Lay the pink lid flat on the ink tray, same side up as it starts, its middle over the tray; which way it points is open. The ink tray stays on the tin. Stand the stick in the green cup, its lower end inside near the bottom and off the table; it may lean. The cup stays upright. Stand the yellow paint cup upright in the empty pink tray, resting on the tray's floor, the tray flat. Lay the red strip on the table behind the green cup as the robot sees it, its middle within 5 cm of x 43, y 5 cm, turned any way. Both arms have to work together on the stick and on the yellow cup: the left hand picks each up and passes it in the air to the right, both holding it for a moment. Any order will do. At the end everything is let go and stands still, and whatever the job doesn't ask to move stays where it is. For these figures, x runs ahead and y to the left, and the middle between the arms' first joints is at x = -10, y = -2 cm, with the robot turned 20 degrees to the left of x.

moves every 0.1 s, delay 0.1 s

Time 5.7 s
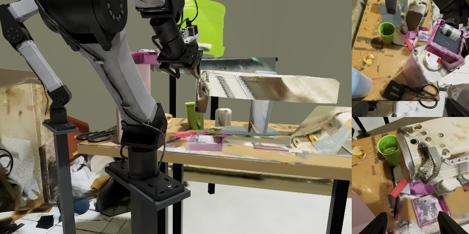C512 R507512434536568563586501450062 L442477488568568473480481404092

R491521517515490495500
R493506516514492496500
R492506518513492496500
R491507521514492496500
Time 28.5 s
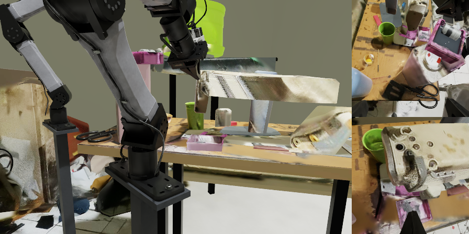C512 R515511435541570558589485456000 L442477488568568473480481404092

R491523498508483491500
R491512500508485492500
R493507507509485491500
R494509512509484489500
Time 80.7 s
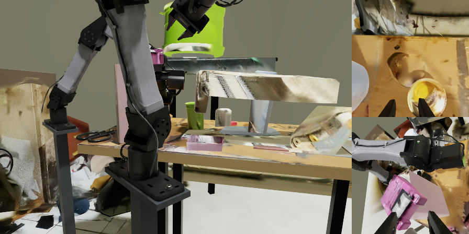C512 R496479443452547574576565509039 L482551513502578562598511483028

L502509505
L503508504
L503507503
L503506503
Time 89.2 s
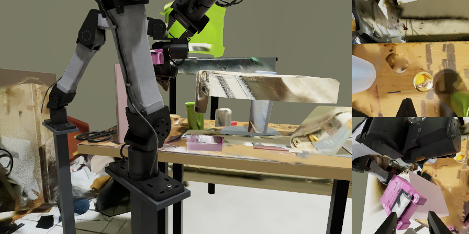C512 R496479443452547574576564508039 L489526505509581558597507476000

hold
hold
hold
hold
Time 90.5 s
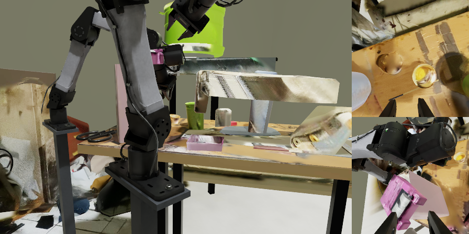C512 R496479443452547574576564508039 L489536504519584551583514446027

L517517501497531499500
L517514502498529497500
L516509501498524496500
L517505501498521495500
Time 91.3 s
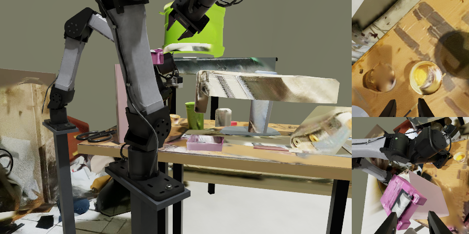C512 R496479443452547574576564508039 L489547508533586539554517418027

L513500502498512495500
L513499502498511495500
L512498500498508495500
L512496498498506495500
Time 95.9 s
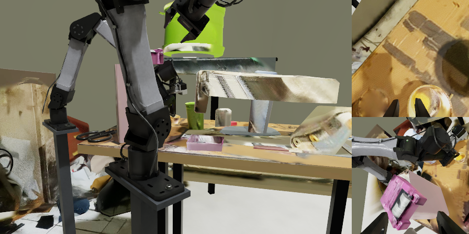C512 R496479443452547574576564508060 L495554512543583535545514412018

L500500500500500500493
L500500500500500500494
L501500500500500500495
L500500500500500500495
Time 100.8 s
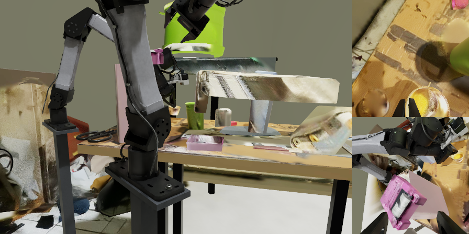C512 R496479443452547574576564508060 L497542507549584521527509404006

R504503512502500496500 L493450482494520498500
R509506524505501492500 L490454480494518499500
R514509533506502489500 L490456479494517500500
R516514540507502488500 L491453481493516500500
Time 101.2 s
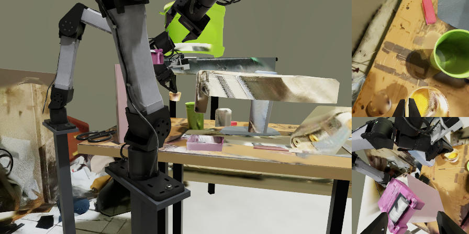C512 R497479446454547575579561510060 L498528504555583511512505401006

R519515545508504486500 L493451482493515499500
R522516548509504485500 L493451483493514499500
R523516550509505483500 L497455482494515500500
R523515550511505482500 L501459481494516502500
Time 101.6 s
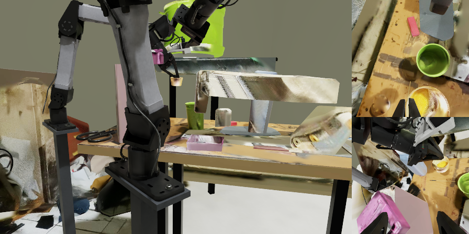C512 R500483458459547578585550514060 L500512500559581502502501400006

R521514547511506482500 L505469482494516503500
R518514543511506482500 L506485482494515506500
R516512538511506483500 L503497482495514509500
R513511534511505484500 L502500483495513508500
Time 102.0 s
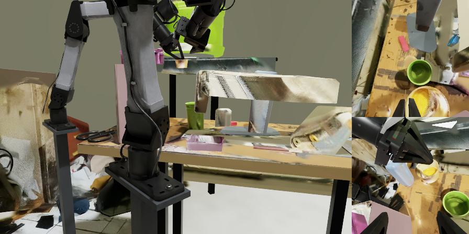C512 R503489471469546583593534517060 L506497496561579493490499401006

R512508528510505487500 L500500485496511507500
R510507524509505488500 L495504487496509506500
R507507520508505489500 L493506489496507505500
R505507518508504490500 L491508490496506505500
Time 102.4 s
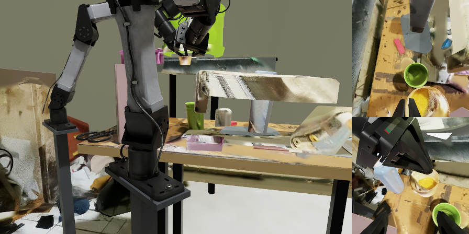C512 R505491476474543587596524517060 L508495495559580490485498401006

R505507516507504490500 L493507491496506504500
R505505515507504490500 L495506491496505503500
R504504514507503490500 L496506491496505503500
R503505514507503490500 L497505493497504502500
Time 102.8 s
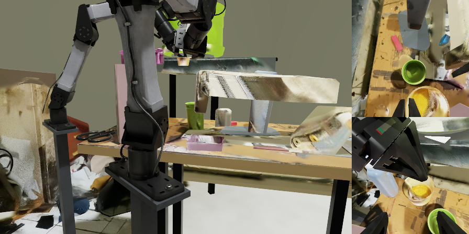C512 R505494479478541589597517516060 L507495494557581487484496401006

R504504511506503492500 L498505495498503502500
R504503509505502493500 L499503497
R505501507504502495500 L499503499
R504501506503502495500 L500502500
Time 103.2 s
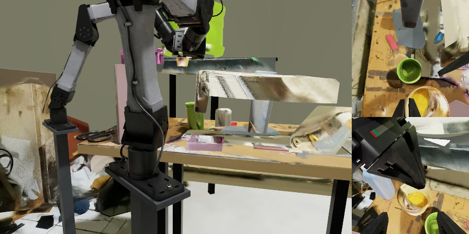C512 R505494481481539590598513515060 L506496492556581484481494402006

R503503506502502496500
R503503505502502496500
R502503505502501497500
R502502503
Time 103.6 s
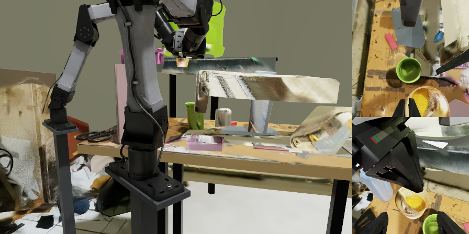C512 R505494482482538591598511514060 L506497492555582483480493402006

R502500502
hold
hold
hold
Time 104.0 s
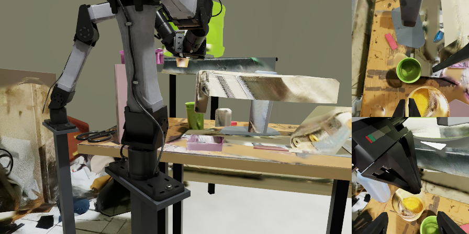C512 R506495482484537591599509514060 L506497492555582483480493402006

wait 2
R497502504
R496503507
R496504509
R498503509
R500499507
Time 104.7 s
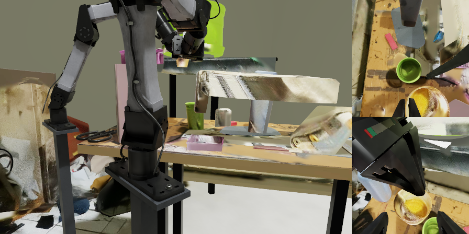C512 R504496484483538591598509515060 L506497492555582483480493402006

R500498507
R499497508
R499497509
R500496507
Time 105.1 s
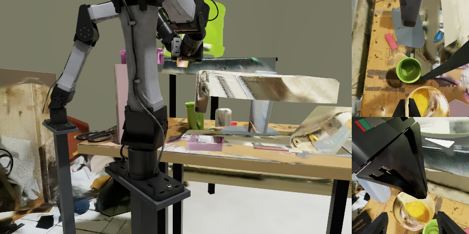C512 R503498486483538591598508515060 L506497492555582483480493402006

R502494504
R503491503
R502491502
R502491502
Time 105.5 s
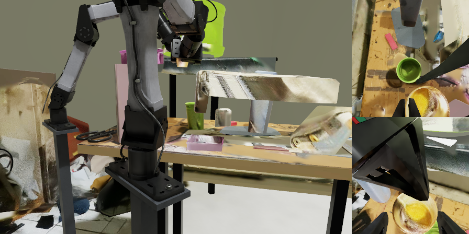C512 R503499487483539591598508515060 L506497492555582483480493402006

R502491502
R502492502
R502492502
R502492502
R501493502
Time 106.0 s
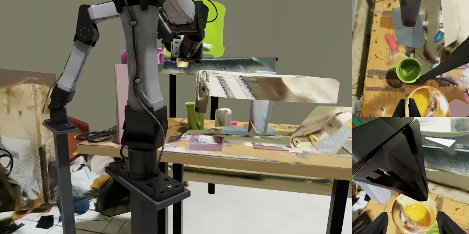C512 R503498487483538591598510514060 L506497492555582483480493402006

R501495501
hold
hold
R500500500499499499495
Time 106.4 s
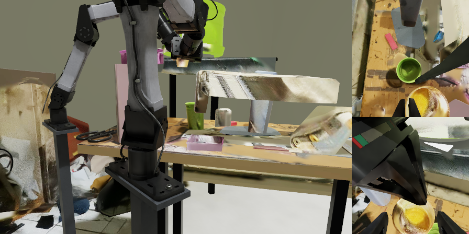C512 R504497487483537591599509514060 L506497492555582483480493402006

R501500500499499499495
R500501500499499500492
R500505498498499500492
R499507498498499500492
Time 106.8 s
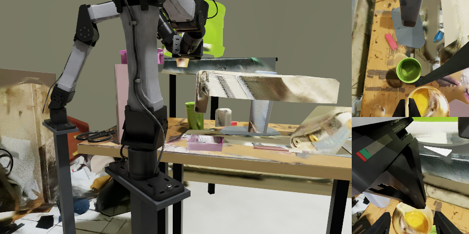C512 R504495488484536592599509514053 L506497492555582483480493402006

R499506498498499500492
R498506498498499500492
R499506498498499500492
R498506498498499500495
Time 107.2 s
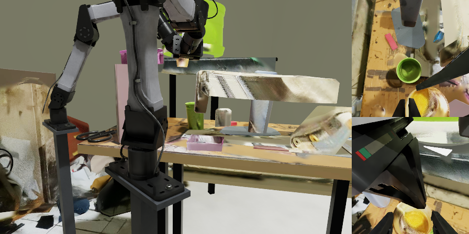C512 R504495488483536592599509514047 L506497492555582483480493402006

R498506498498499500495
R498506498498499500506
R499506498
R499505498
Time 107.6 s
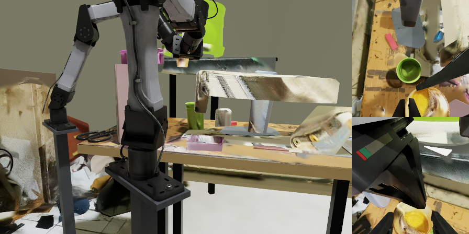C512 R504495488483536592599508515047 L506497492555582483480493402006

R498505498
R498505498
R499505498
R499504498
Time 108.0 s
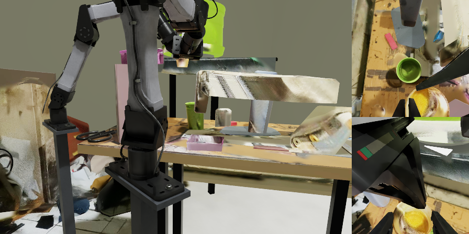C512 R504495488483537592599508515047 L506497492555582483480493402006

R499504499
R498504499
R499504499
R499503499
R499503499
R499503499
R499503499
R499503499
R499503499
R499503499
R499502499 L501498501500500499514
R499502499 L500498501500500499509
L501498501
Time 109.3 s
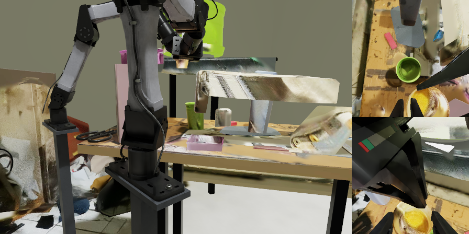C512 R503498487482540590598510515047 L506497492555582483480493402013

R502489504505500499500 L499500501
R503484506507501498500 L498500501
R503484506507501497500
R503484506507501497500 L498501500
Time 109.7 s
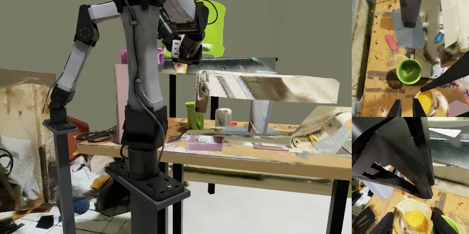C512 R502500486481543588598512515047 L507497492556581483480494402015

R504485505507501498500 L495496502
R504487504505501498500 L491491505
R502491503504501499500 L486482509
R501494501 L480474512
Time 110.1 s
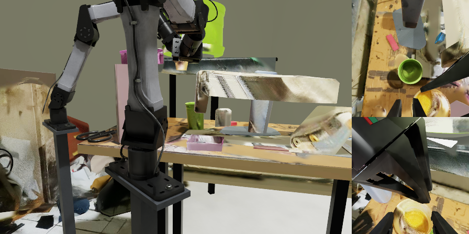C512 R503498487482539590598509516047 L507496494556581484481494402015

R506495486501501499500 L481480507
R510496471500502499500 L484493500499502504500
R509496466 L487505494499503506500
R504494458499501498500 L485518492500501508500
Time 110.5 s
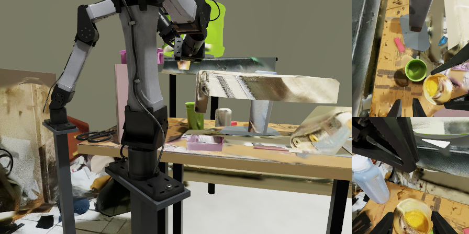C512 R506497484485537592599509513047 L504489498559580486483496402015

R499497455498499497500 L483530492501498510500
R497504449496499498500 L480542494502496513500
R496508462495498499500 L487525494502496508500
R491512462495498499500 L490520495502495505500
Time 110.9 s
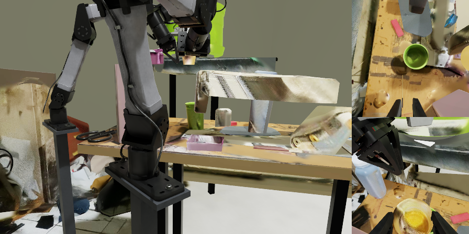C512 R509493472489535593599505510047 L499500498548587488486494401015

R487516459495497500500 L489522497502494505500
R485518450495498500500 L485534497503493508500
R487512462496498500500 L489524497502495506500
R484515465497497499500 L490525497502495506505
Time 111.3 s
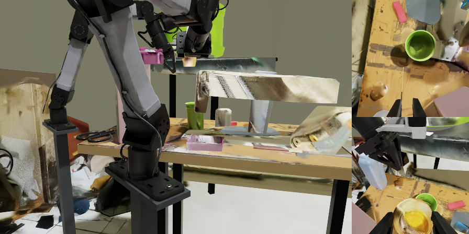C512 R508494461491535593600502508047 L496510498541591492492495400015

R483524464496497500500 L489526499502494506505
R482532457495498501500 L485537500503493509500
R483535459496497501500 L484541501503493510500
R484538463497496500500 L486540501503493509500
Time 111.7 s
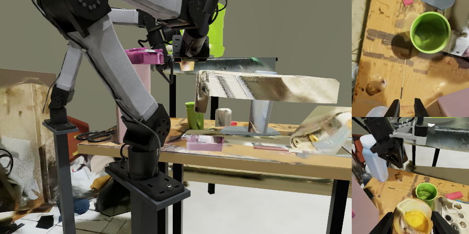C512 R506499450493535593600500507047 L493521499534594496498497400019

R486544467497496501500 L487540502502493509500
R490547471498495502500 L487542503502494508500
R493545475499494501500 L487546503501495508500
R496545478499493501500 L487550504501495509500
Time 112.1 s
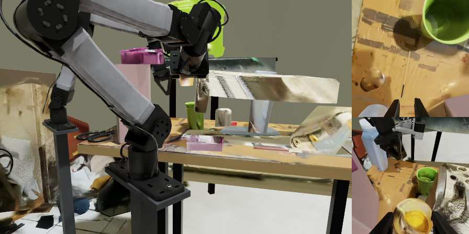C512 R506511440495536593600499506047 L489532501527596500504499400019

R493529486500493500500 L491536503501496507500
R497527488502493500500 L494538502501497506500
R502530488502493499500 L493544503501497505500
R508540486502494501500 L489554503500497507500
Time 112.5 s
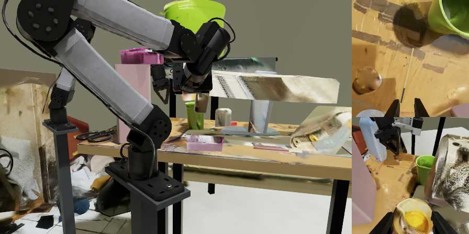C512 R508521435494536593600498508047 L488541501524597501506500400019

R502530490501494500500 L490544502500497507500
R502526492503492499500 L494529502500498505500
R506524492504492497500 L496515502500498503500
R510529491504494499500 L494512501500499504500
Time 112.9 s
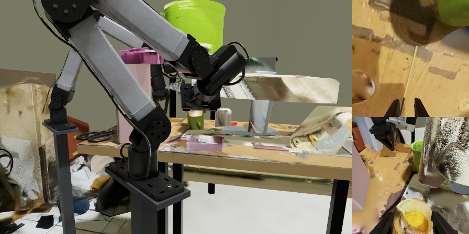C512 R513531432492537593600499509047 L487550502522597501507500400019

R506525492503495500500 L490513501500499505500
R500517495505494497500 L489514500500499506500
R498514497505494497500 L490513500500499506500
R497516498504495500500 L492510500500499505500
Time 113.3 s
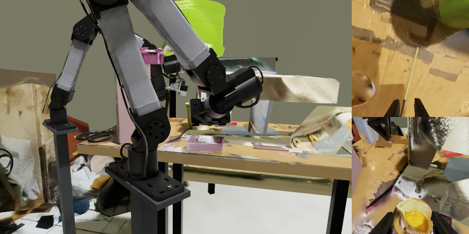C512 R519541430490537593599498511047 L487552502522598502508500400019

R496515498503496501500 L493506500500499504500
R494511498503497502500 L494503500
R493509497503497503500 L495502499
R492509497503498504500 L496501499
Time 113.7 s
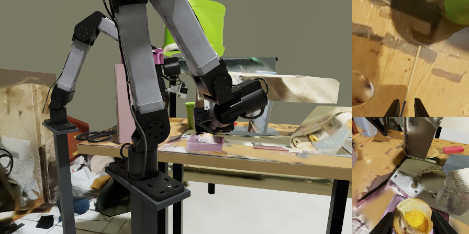C512 R521545429490537593599495512047 L486553502520598502509500400019

R491509497503498505500 L497501499
R491508498503498505500 L498501499
R491508498503498505500
R489506498503498506500
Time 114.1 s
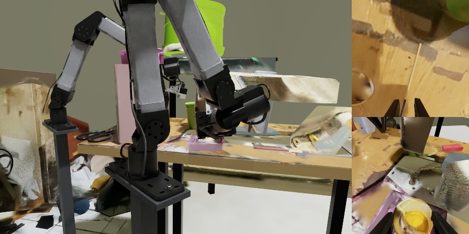C512 R522548429491536593599494512047 L486553502519598502509500400019

R488504498502498506500
R487501498502498507500
R487501498502498507500
R487501498502498507500
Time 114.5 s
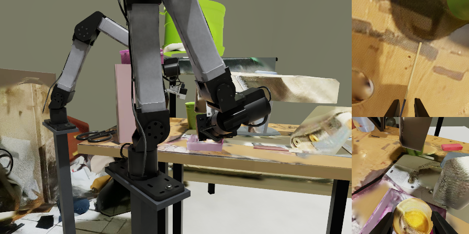C512 R522549429491536593599493513047 L485553502519598502509500400019

R487501498502498508500
R487502498501498508500
R489502498501499507500
R491502498500499506500
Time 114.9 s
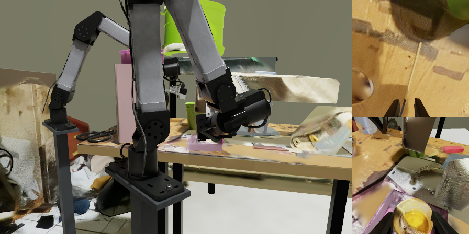C512 R521549429489534593599494514047 L485553502519598502509500400019

R494502499500500505500
R497501500
hold
hold
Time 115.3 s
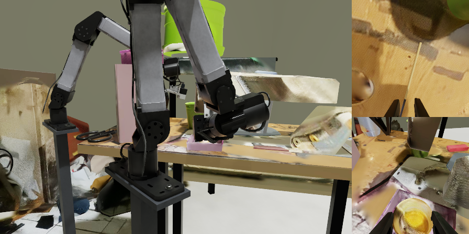C512 R519549429487533594599498514047 L485554502519598502509500400019

hold
R500503500 L501507500
R500506500 L501513500500499499500
R500507500 L500518500
R501506501 L501518500
R503503501 L505512501
R505502502500500497500 L507508501500499496500
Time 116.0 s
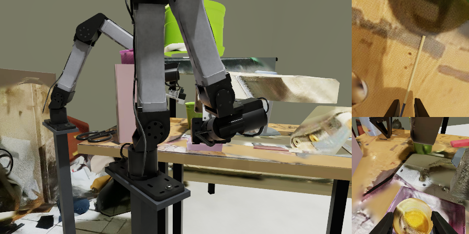C512 R518552428486533593599502514047 L484558502516599502510500400019

R506501502500500497500 L506507501500499496500
R506502502500500497500 L505509500500499497500
R507502501500501496500 L505510500
R507503501500501496500 L505510500
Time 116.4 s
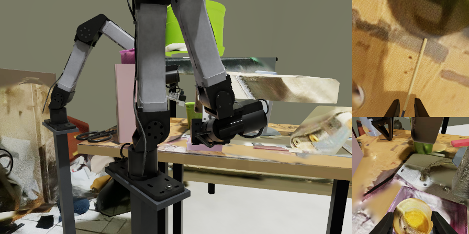C512 R517552428485533593599503515047 L484560502517599502510500401019

R507503501499501496500 L504509500
R506503501499501497500 L503507500
R506503500499501497500 L503507501
R506503500499501496500 L503507501
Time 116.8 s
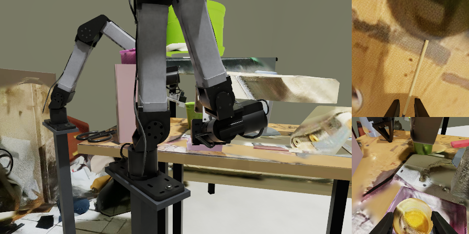C512 R518552428485532594599502515047 L484561502517599502511500401019

R505503500498501497500 L503507500
R504503500498501497500 L503507500
R503503500 L503507500
R502503499 L503507501
